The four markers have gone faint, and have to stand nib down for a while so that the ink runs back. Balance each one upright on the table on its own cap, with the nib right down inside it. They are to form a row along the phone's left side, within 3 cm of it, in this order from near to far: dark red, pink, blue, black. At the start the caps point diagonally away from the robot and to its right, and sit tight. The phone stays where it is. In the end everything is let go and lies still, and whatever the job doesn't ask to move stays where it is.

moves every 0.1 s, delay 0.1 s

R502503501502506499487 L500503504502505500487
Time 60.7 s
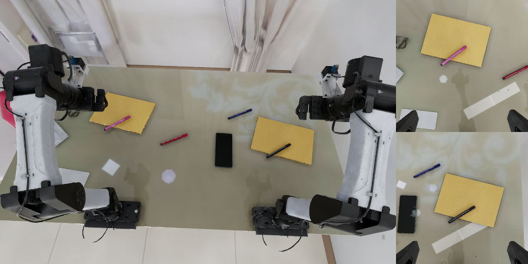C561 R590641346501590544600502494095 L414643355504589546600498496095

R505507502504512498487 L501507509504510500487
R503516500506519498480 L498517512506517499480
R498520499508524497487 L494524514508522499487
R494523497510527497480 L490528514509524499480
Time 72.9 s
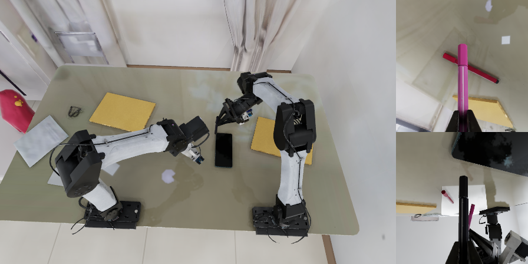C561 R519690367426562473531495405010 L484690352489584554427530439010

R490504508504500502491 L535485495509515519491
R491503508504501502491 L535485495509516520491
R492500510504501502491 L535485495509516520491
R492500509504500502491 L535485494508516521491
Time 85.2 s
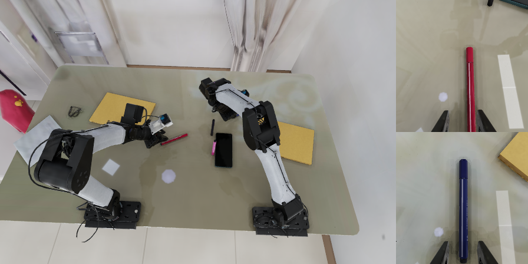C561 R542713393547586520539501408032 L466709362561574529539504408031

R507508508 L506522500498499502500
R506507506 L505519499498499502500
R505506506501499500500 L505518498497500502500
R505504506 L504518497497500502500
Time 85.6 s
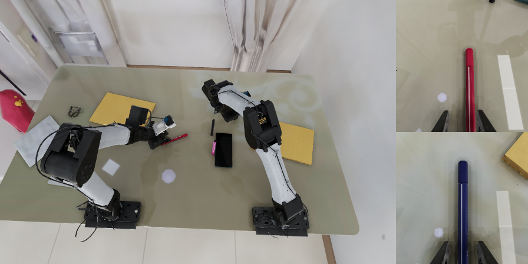C561 R544717394547586520539500408032 L468712363561574529540503408031

R503502506 L503517497497500502500
R504503504500500500500 L503516496497500502500
R505503503 L503515495497500503500
R504502503 L502514495497500503500
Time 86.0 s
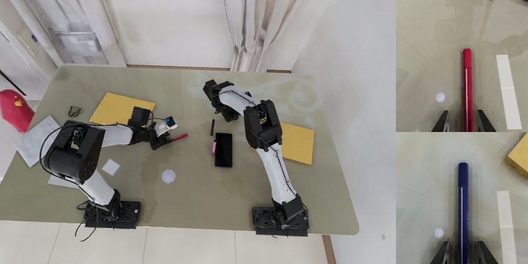C561 R545717394547586520538501408032 L470714363561574528539502408031

R504503502 L500513496498500503500
R503502502 L499512497498500502500
R502503501 L499511497498500502500
R502502501 L498512497498500502500
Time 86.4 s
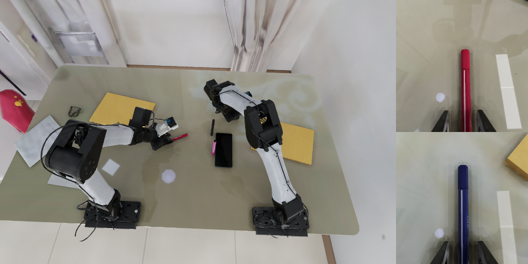C561 R545717395547586520538501408032 L470715362561574527539502408031

R502503501 L498512496498500502500
R502502501500499499487 L498510496498500502488
R501503501500500500487 L499506497499500502488
R502502499499500500493 L499504498499500501494
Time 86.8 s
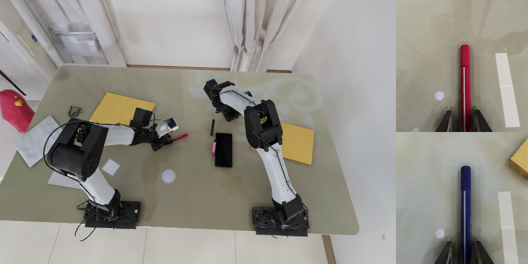C561 R545718396547585522539503408019 L470717362560575527539501408019

R503502496 L500503498
R502502496 L500502498
R502502496 L499501498
R502502496497500500481 L499501498499500501482
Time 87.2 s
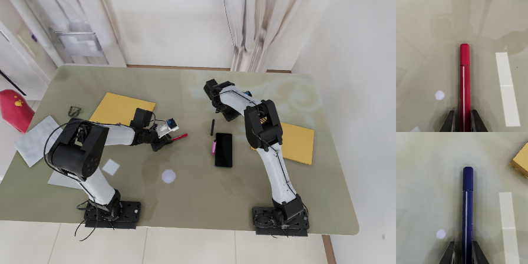C561 R545718396547585523539503408019 L470717362560575527539501408019

R502502496497500500481 L499501498499500501482
R502502496497501500491 L499501498499500500491
R501502496498501500491 L500501498499500500491
R501502496498501500491 L500501498499500500491
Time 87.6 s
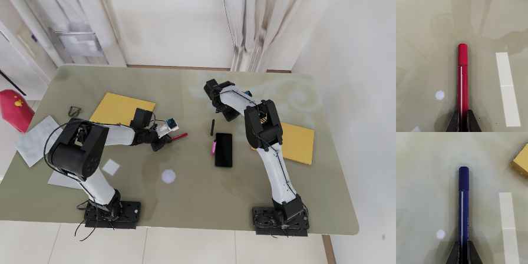C561 R546717396547585523539503408010 L470717362560575527539501408010

R501502496 L499501498
R501502496 L500501498
R501502496 L500501498
R501502496 L500501498
R501502496 L500501498
R501502496 L500501498
R501502496 L499501498
R501502496 L500501498
R501502496 L500501498
R501502496 L499501498
R501502496
R502496493497501500491 L498497494498500501491
R503490490496501499491 L496493490497500501491
R503477486496501501491 L492481485497500502491
R501465483496501502491 L490471483497500503491
R494452482497501509491 L490462485501502505491
R488441483499502514491 L491457489505503508491
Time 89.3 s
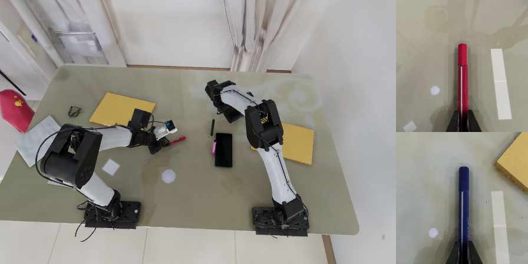C561 R547717391548587515539494408010 L468714356558578522539497408010

R482433485500503520491 L498459493509508513491
R479432485500504524491 L505460496512511516491
R477434486500504526491 L511468498514514518491
R477437483499504527491 L512476500515514519491
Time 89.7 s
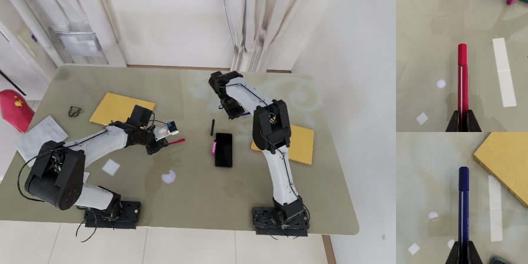C561 R544704386533594507537495407010 L468704350550584521531505405010

R475439482499504528491 L513481501515514519491
R474439482499505529491 L514481503515514519491
R473442483500505530491 L516479505515514519491
R473444483500505531491 L516480505515514519491
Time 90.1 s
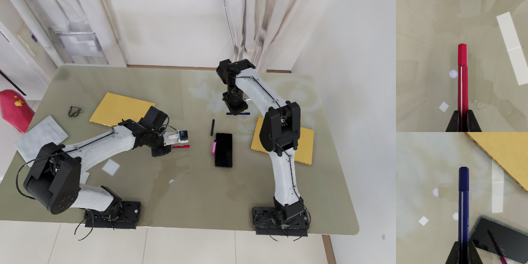C561 R538691380508600500532497405010 L473700346537591521511518402010

R473449483500505531491 L516483504514514519491
R472452484501505531491 L515484502514514519491
R472459484501504531491 L516484502514514518491
R472465483500504531491 L517482503514514518491
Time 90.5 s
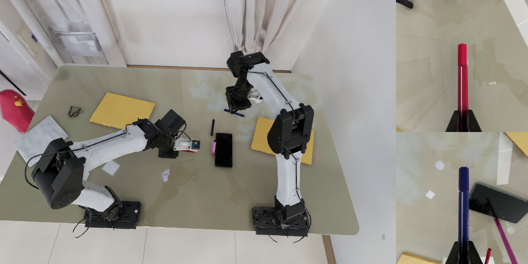C561 R532680374477597493526500404010 L480697342521595524486528405010

R472471486501504532491 L518482503514514518491
R471474489502505532491 L518482503514514518491
R471478490503505532491 L518482502514514518491
R470479492504505533491 L518482501513514518491
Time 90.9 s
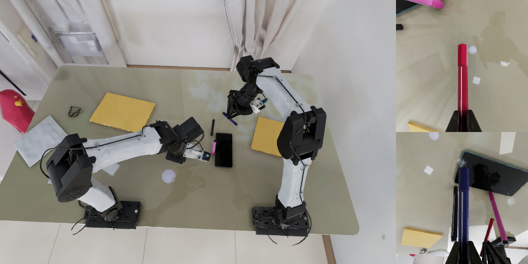C561 R528679367453587487521497402010 L486695339508595530464531412010

R470482494505505533491 L518481501513514518491
R471484495505505533491 L518481500513514518491
R472487496505505533491 L518482500513514518491
R473489497506504532491 L517482499513514519491
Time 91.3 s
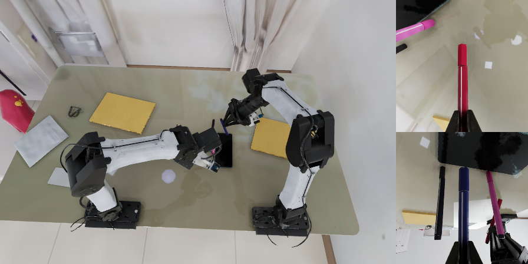C561 R524683361431571486515495401010 L493692336497592539444530423010

R475494498506504528491 L518482499513515519491
R476497500506504524491 L517482499513515519491
R478496504507502517491 L517481499513515519491
R480495507508501510491 L517481499513515519491
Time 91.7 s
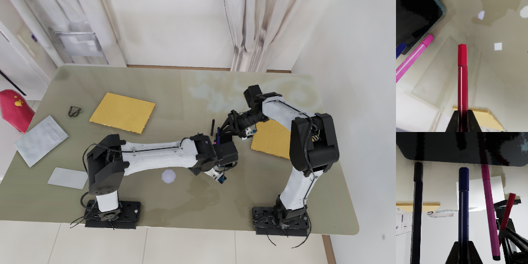C561 R520691356418556487510491401010 L500690333487587548427525436010

R483488510509500507491 L517481498513515520491
R485488506507499505491 L517482498513516520491
R488487504506499505491 L518482498513516520491
R490486503505499505491 L518482498513516520491
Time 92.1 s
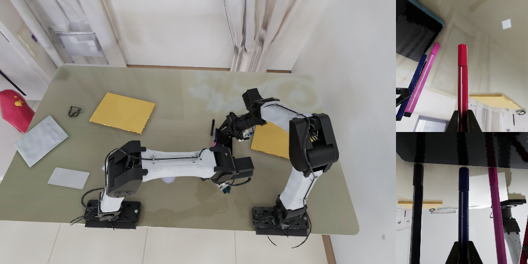C561 R519692357417555489510495401010 L507688330481580557415516450010

R491486503505499504491 L520486501513517519491
R491485503505499504491 L520491504512517518491
R491485504505499504491 L514498512511514514491
R491485503505499504491 L510501517509510510491
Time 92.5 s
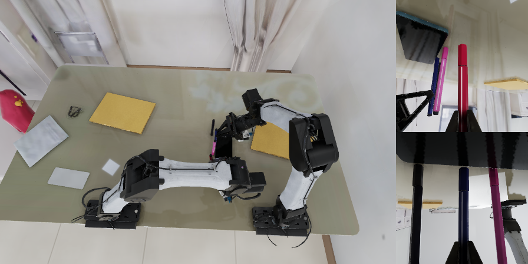C561 R518692357417554489510495401010 L514688327478570568406503467010

R492485503504499504491 L507502519507507506491
R494487503504500503491 L507501517506505503491
R497489503503500502491 L504503516505503502491
R499493503 L502503517504501501491
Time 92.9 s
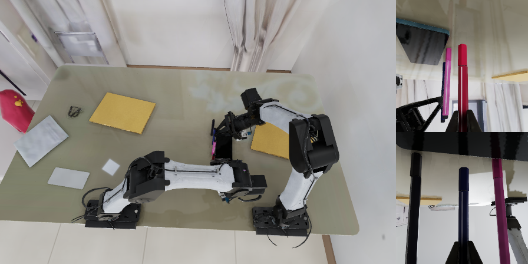C561 R517689357415552490510498401010 L515689329480567571404499473010

R500497502 L500503517504500500491
L500503517504500500491
L501500515504500499491
L501497514504499499491
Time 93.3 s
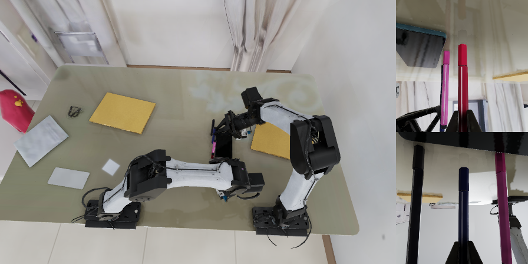C561 R516689357415552490510498401010 L514692331479567571404498473010

L500496514503499499491
L500495513503499500491
L500495511504500500491
L501494510504500499491
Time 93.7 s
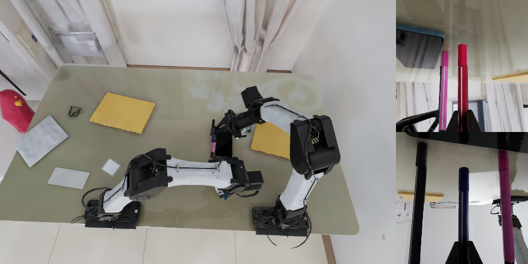C561 R516688358415552491510499401010 L513692332478567571404497472010

L502494509504500499491
L503492509504500499491
L503492509504500499491
L503492508503500499491
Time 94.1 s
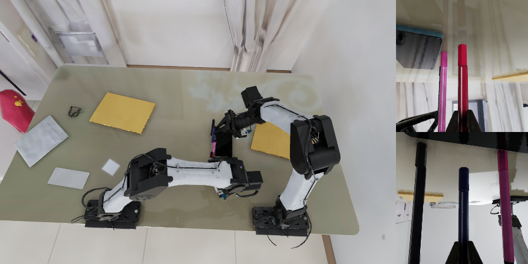C561 R516688358415552491510499401010 L513693333478567571404497473010

L503493507
L503495504
L503497501
hold
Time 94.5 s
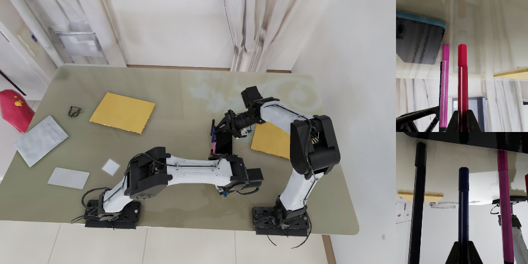C561 R516688358415552491510499401010 L514691335478565573404498472010

hold
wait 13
R500507500501500500491 L500508499500500499491
R500513500 L501515497
R500517499 L500519497
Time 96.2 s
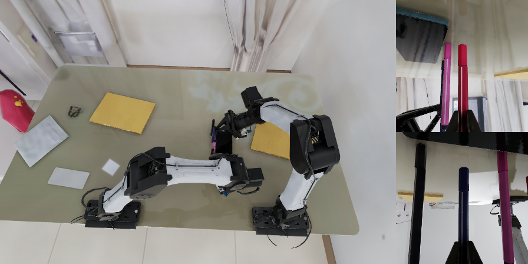C561 R516689358415552491510499401010 L514691335479565573404499472010

R501520497 L499520498
R501517495 L499517498
R501513495 L500513498500499500491
R501508496 L501509498
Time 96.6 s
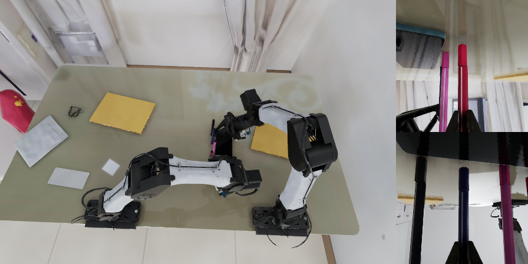C561 R516693358415552491510499401010 L513695335478565573404498472010

R501506496 L500507499
R501506496499500500527 L501504499500500499527
R501506496498500499527 L501502499500500498527
R502506495498500499521 L501502498500500498521
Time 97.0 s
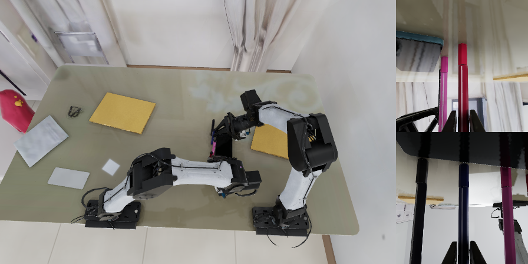C561 R516693358415552491510500401035 L513696335477565573404497472035

R501505496 L501502498
R501504496 L500501498
R501502499
R504499497 L498495496500500501500
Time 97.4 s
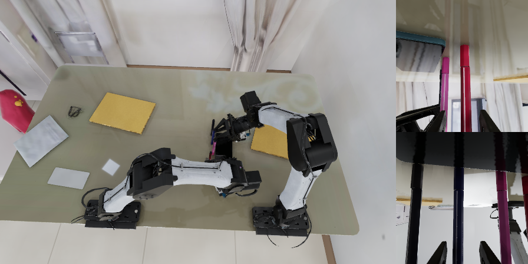C561 R516694357415552490510499401036 L514697335478565573404498472036

R508497495499498500500 L496488494499499502500
R517492494 L496476489
R525486495498498500500 L497464486
R530479500 L497457483
